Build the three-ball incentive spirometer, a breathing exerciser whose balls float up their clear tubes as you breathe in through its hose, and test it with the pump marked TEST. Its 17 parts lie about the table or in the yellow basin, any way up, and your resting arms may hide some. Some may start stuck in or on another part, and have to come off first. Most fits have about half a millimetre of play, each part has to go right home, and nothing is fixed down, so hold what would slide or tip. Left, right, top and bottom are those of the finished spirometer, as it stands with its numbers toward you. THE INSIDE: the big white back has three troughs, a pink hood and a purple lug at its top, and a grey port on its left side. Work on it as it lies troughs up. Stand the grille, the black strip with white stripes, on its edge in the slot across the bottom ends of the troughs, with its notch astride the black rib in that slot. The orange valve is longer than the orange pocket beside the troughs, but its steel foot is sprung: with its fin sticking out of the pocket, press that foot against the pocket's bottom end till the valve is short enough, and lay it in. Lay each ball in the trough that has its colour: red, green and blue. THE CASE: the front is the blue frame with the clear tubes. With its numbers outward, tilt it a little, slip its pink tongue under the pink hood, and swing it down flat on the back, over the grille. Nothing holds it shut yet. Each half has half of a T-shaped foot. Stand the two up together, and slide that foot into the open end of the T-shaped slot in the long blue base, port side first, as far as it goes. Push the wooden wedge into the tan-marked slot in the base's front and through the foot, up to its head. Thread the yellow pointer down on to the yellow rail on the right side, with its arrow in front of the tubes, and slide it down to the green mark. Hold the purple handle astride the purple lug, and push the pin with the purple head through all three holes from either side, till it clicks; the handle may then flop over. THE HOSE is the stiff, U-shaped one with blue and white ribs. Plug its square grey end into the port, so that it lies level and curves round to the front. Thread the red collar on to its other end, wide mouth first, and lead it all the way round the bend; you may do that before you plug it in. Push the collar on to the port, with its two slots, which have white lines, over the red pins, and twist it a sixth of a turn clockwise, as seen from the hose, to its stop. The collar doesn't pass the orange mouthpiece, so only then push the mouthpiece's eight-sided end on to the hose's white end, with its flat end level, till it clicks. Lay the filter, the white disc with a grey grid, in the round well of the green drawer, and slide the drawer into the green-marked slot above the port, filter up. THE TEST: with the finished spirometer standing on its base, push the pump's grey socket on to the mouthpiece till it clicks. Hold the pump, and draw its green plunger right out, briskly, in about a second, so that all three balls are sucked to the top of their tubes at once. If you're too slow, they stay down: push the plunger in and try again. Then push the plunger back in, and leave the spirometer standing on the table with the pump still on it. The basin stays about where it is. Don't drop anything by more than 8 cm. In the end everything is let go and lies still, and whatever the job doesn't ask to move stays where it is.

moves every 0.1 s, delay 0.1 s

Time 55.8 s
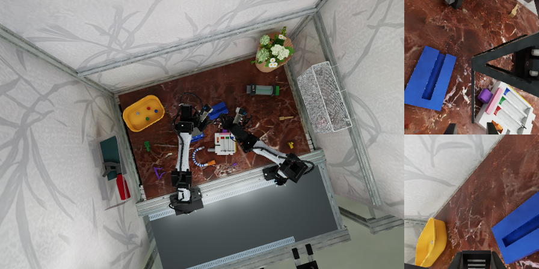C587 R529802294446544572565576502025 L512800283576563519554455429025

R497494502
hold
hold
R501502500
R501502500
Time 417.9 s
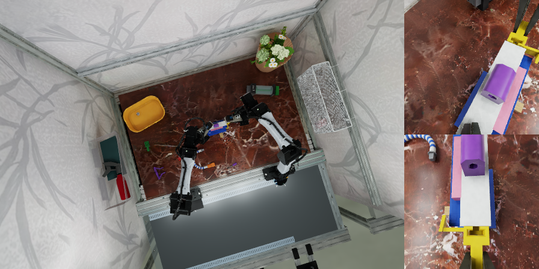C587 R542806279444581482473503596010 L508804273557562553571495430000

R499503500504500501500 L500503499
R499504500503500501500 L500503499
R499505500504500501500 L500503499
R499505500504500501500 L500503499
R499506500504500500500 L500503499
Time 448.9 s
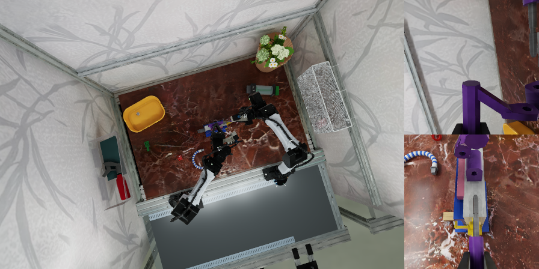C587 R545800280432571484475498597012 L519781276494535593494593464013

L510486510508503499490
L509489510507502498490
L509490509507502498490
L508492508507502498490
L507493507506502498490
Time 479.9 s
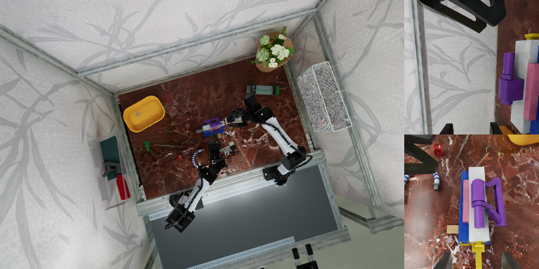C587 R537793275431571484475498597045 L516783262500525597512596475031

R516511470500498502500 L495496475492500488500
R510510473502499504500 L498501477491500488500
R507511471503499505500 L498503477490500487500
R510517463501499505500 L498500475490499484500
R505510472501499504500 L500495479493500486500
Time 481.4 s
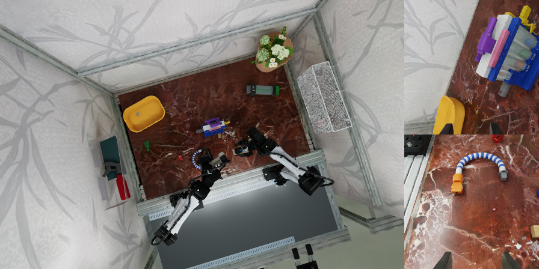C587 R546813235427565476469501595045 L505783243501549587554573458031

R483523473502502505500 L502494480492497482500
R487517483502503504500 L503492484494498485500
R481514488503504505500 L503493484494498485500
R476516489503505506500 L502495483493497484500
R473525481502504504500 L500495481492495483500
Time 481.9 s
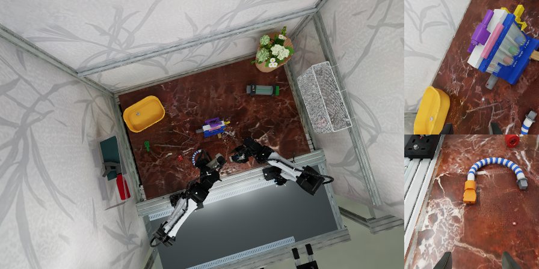C587 R541820224425561474467499594045 L503784238503556583565562456031

R480520488501504503500 L501493485495497485500
R474515495502506505500 L501494485494496485500
R467512498503506506500 L501496484493495485500
R462517494502505506500 L500496483492494484500
R470511496502504505500 L501494486494495486500
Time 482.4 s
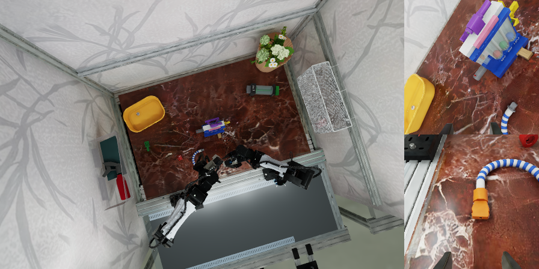C587 R532829216425560472466501594045 L502785233504562578576549457031

R478498506504505507500 L499496484493493484500
R486489510504505507500 L497498481491491482500
R491491508504504505500 L496499479489488479500
R494495506503504503500 L496500478487486478500
R495496505503504503500 L496502478487485478500
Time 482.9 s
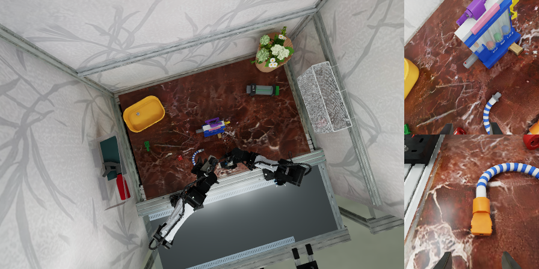C587 R527832215423558473467500594045 L500787228505569572588532464031

R497497504502503503500 L496504477486485478500
R499498502 L496506477486484478500
L497505477486484478500
R503503499 L499505479486483479500
R504504498 L499506479486483480500
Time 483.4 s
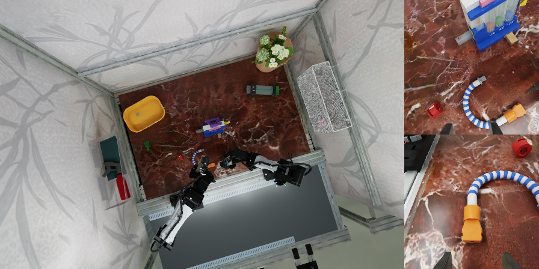C587 R525830217420556477470496595045 L497791222507578562598507481031

R503504498 L500507480486482480500
R502502499 L500508481486482481500
L500509481486482481500
L501510482485482482500
L501512482485481483500
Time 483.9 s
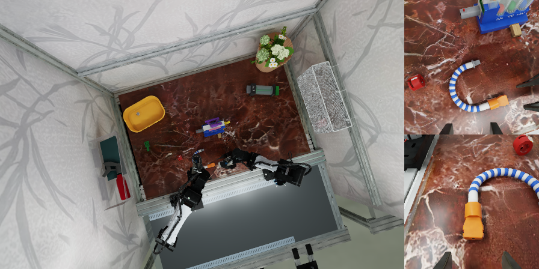C587 R525830217421556477470497595045 L495795217509585552599486506031

L502515482484481484500
L501516482484481484500
L501518481484480485500
L501520481483480485500
L502520481483480485500
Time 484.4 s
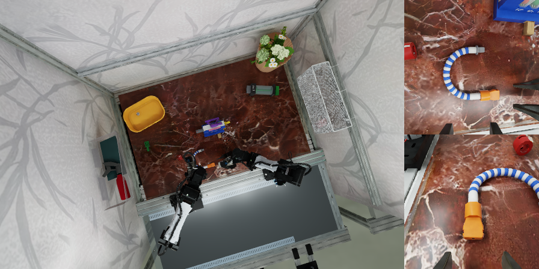C587 R525830217421556477470497595045 L494800213512590541590472534031

L502520483483480486500
L503519483483480486500
L504519483483480487500
L503520484483479487500
L504520484483479488500
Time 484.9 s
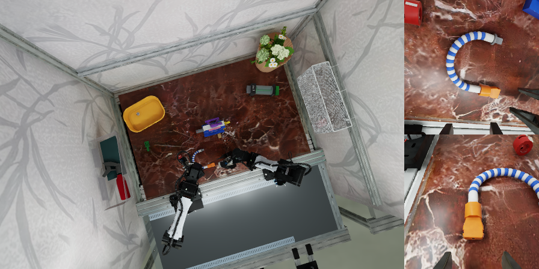C587 R525830217421556477470497595045 L493807210516594529573469561031

L504520486483479488500
L505519488484479488500
L506519489484478488500
L506520490484478489500
L507520491484478489500
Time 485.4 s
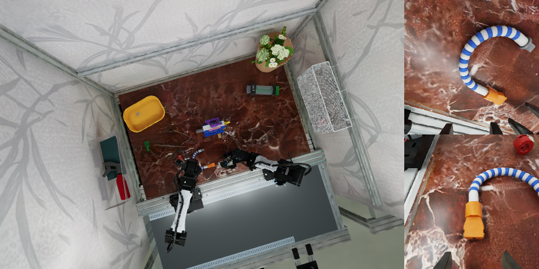C587 R525831217421557477470497595045 L493816208519597516549476584031

L507521492484478490500
L508519493486479491500
L508514493488484492500
L508511494491487493500
L508509495492490494500
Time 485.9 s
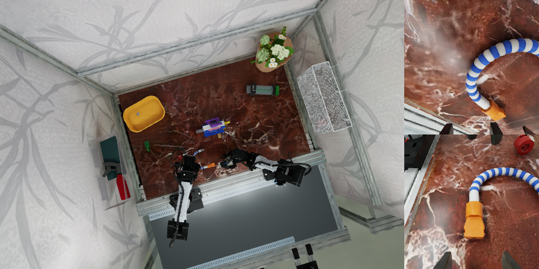C587 R525831216421557477470497595045 L494823209524597508526486596031

L507509495492491494500
L507508494492492495500
L506508494492493495500
L507507493492493495500
L507507492492493495500
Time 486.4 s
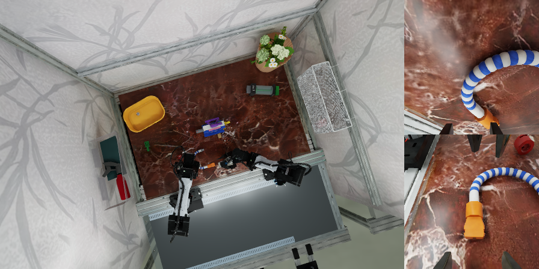C587 R525831216421557477470497595045 L495827210526596505516490598031

L506504491493495496500
L506502490495497496500
L505500490495498497500
L505499489495499497500
L505499489495499497500
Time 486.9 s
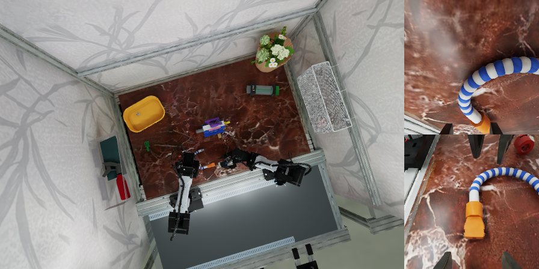C587 R525831216421557477470497595045 L495829211527596504511492599031

L505499489495499497500
L504499490495499498500
L503499490496500498500
L502499493497500499500
L501500495
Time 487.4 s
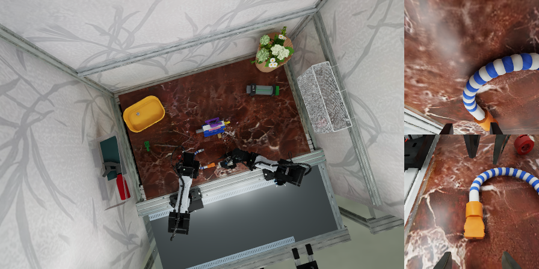C587 R525831216421557477470497595045 L496829209530596502510495599031

L501499498
hold
hold
hold
hold
R494505497 L503507501
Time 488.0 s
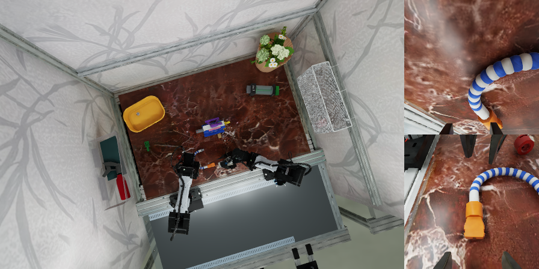C587 R525831216421557477470497595045 L496829208530595500510497599031

R489510496 L506514501
R488509496499500500500 L506514501
R485506498 L506515504
R480499501501502503500 L505515507
R479498502501502504500 L505515506502500499500
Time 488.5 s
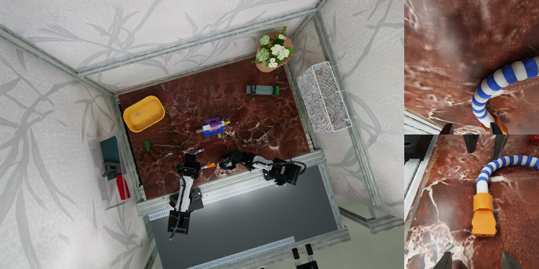C587 R525836214423559474468500595045 L498832207530595500510497599031

R481499501501502503500 L504513506
R483499502501502503500 L505511506
R484498502502502503500 L505510506
R483498503502502503500 L505510505
R484498503502502503500 L504511504
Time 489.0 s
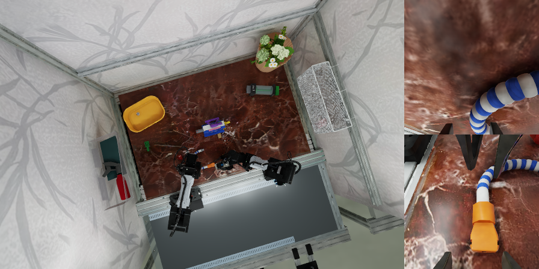C587 R521837213423559474468500595045 L499836207530595500509497599031

R484498502501502503500 L504510504
R487497503501502503500 L503507504
R489497503501502503500 L503505504
R490496504501502503500 L502503504
R490496504501502503500 L502503503
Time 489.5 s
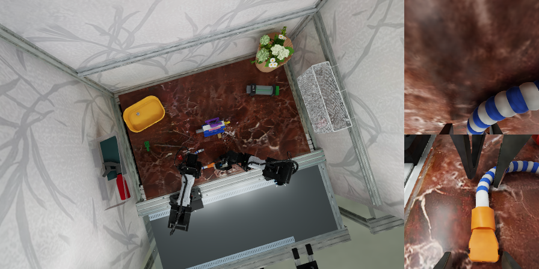C587 R520838213423558474468500595045 L499838208530595501509496599031

R491496503501502502500 L502503502
R491496503501502502500 L502503502
R492496503501502502500 L501503502
R495498502 L501501501
R498499501
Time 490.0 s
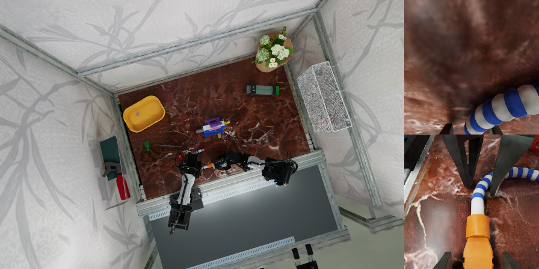C587 R518837213422557475469499595045 L500839208531595501509496599031

hold
R500500500500500500469 L500500500500501500474
R500499500500500500469 L500500500500501500474
R500500500500500500483 L500500500500501500488
R500499500500500500490 L500500500500500500492
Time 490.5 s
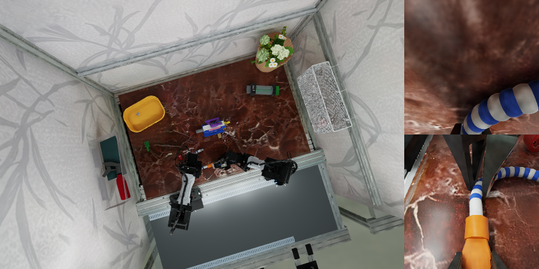C587 R517837214421557476470498595025 L500839208531595501510495599015

R500499500500500500490 L500500500500500500492
R500499500500500500490 L500500500500500500492
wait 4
R503499501
R505499503
R508499504
R511499504
R513499502
R516499503
R517500504
R518501504 L497501499
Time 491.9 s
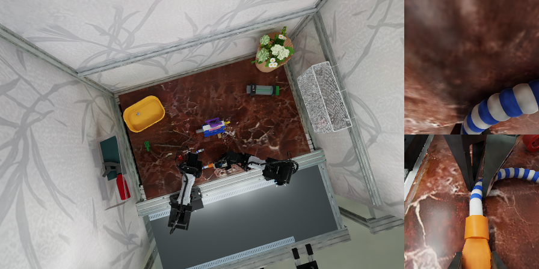C587 R518837214421557476470498595025 L501839209533594502510495599015

R520501504 L495501498499500503490
R522502505 L494502497498500504490
R523502505 L493502496498500504490
R524504504 L491503495497499505490
R524506502500499497490 L490504492496499506490
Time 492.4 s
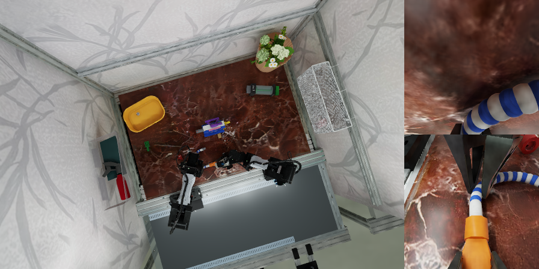C587 R521835215420555477471497596025 L503838210536593504510492599015

R525507502499498497490 L488505491496500507490
R527508502499498496490 L486506490495499508490
R527509502499498496490 L485506489495499508490
R526511500499498495490 L483507488495499509490
R524513499498498494490 L481509486494499510490
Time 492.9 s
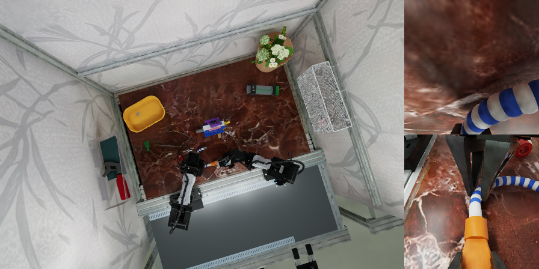C587 R523833217418553478471495596025 L505837212540592506511489599015

R523514498498498494490 L480509485494499511490
R523514498498499494490 L480509485493499511490
R523514498498499494490 L480509485493499511490
R523514498498499494490 L480509485493499511490
R522515498498499493490 L480509485493499511490
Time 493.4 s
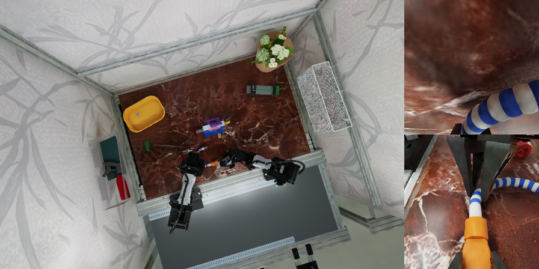C587 R523833217418553478471494595025 L506837212541591506511489599015

R522515498498499493490 L480509485493499511490
R522515498498499493490 L479509485493499511490
R522515498498499493490 L479509485493499511490
R522515498498499493490 L480509485493499511490
R522515498498499493490 L480509485493499511490
R522515498497499493490 L479509485493499511490
R500500500500500500490 L479509485493499511490
L479509485493499511490
L480509485493499511490
R501500502 L480509486494499511490
R502500503 L481509487495498511490
R502500503 L481509488495498511490
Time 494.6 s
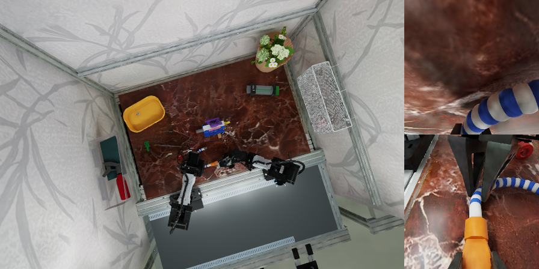C587 R523833216418553477470494595025 L505837211540591505511490599015

R502500503 L481509488495498511490
R502500502 L490505493497499506490
R502500502 L499501499500500501490
R502500502500500500519 L499501499
R502500502500500500519 L498501499
R502501502500500500514
R501500497 L507496506503500496490
R501500495 L511494510505501493490
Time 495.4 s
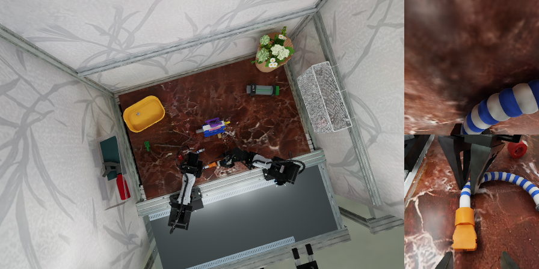C587 R523833218418553479472494596043 L502839208533595501511495599015

R501501495 L513494511505501492490
R501501496 L513494511505501492490
R500500498 L512494509504501493490
R506496501 L509495507503501495490
R512493503 L506496505502500497490
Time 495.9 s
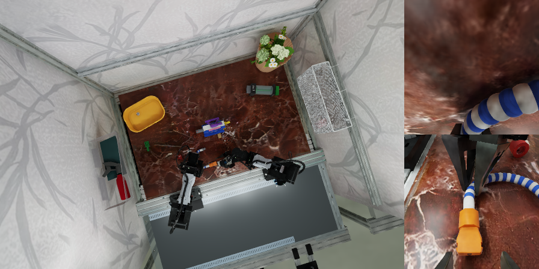C587 R523833218418553478471494596043 L503838210537593503511493599015

R516489504 L501495507502503498490
R518488506 L497493509501505498490
R513490506499503502500 L494490512501507498490
R509492504497506503500 L493490511500508498490
R501493502496508506500 L493491507499509498490
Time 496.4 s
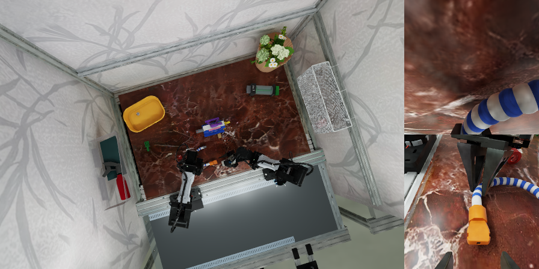C587 R528828219416550479472492596043 L503836214540591504514489598015

R492487505496511509500 L493492504498510498490
R486482508497513512500 L492492503498510498490
R484483509496514513500 L493491504498511498490
R485486508495515512500 L493490504498511498490
R486486510495515512500 L493491503497511498490
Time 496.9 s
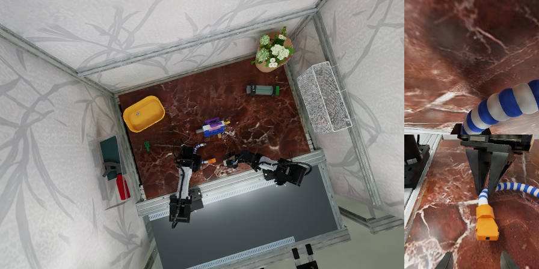C587 R527825220410540486482494598043 L500832218544590501524487596015

R485483510496516513500 L493491502497510498490
R486482512496516514500 L493491502497510498490
R490486510497513511500 L494492500497509498490
R494490510497510507500 L495492500497508498490
R496492509498507504500 L495493498497507498490
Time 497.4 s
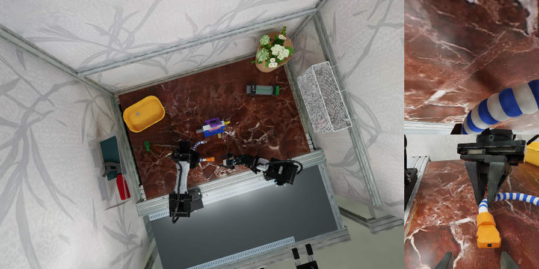C587 R523820221404528496495496600043 L498829222546589497534486593015

R497497506498505502500 L496495497496506499490
R498499505499504501500 L497497496496504500490
R498500504499504501500 L499498495496502500490
R498501503499503500500 L499499494496501500490
R499502502 L499499495497501500490
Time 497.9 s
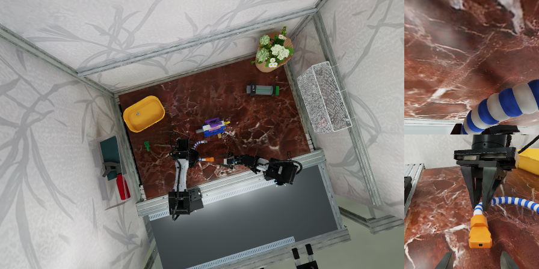C587 R522819222403525500499497600043 L497828223547588494538486591015

R499502501 L499499495497500500490
L499499496
L499499498
hold
hold
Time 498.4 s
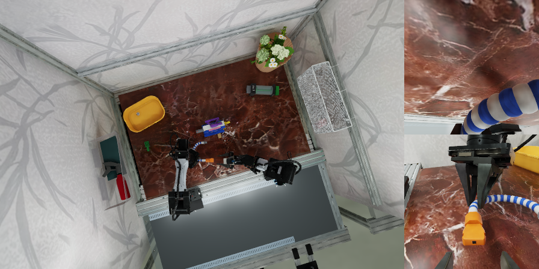C587 R522819223403526501501498600043 L497828222547588492539488591015

hold
hold
R492501499500498500500
R487503498
R484504498500497499500
R490504498
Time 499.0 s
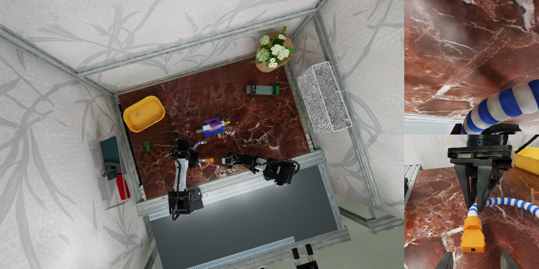C587 R519819223403525501500497600043 L497828222547588492539488592015

R493504499
R494506498
R492508498
R492507498
R492506499
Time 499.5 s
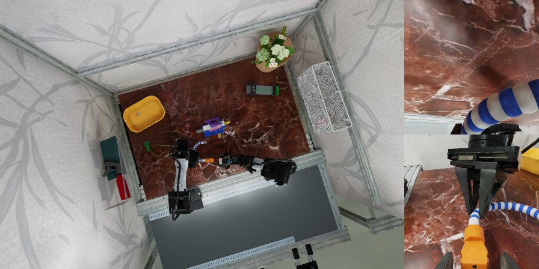C587 R515820222403525499499497600043 L497828222547588492538488592015

R492506499
R495506499
R498505500
R500504501
R500504501
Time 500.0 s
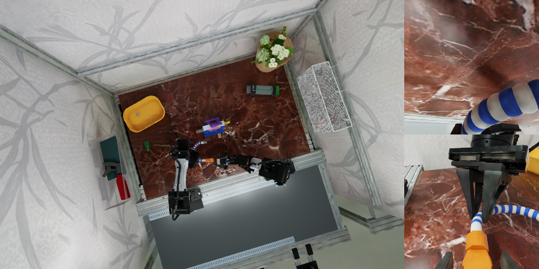C587 R513820222403525498497497600043 L497828222547588492538488592015

R500504501
R500503501
R500503501
R500503501
R500501501
R500501500500500500471
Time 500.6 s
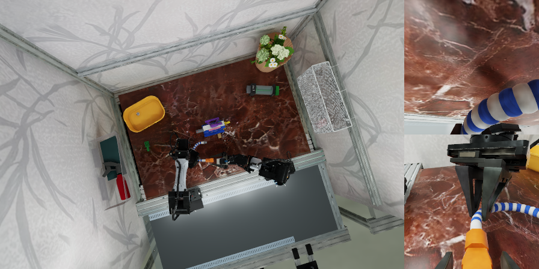C587 R513821222404526498498498600043 L497828222547588492538488592015

R500500500500500500471
R500500501500500500484
R500500500500500500490
R500500500500500500490
R501500500500500500490
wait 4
R503498501500500499490
R506496502500499497490
R508494502500499495490
